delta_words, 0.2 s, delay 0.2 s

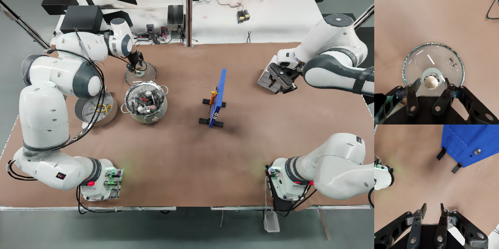R 438 655 436, 0 100 0, -51 0 86, 40. L -356 874 749, -1 100 0, 49 1 87, 69. Camera 935, -1 94 35, 100 1 0

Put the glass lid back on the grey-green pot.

R right 0 tipaway 0 open 1 L right 1 near 1 tipaway 0 open 1
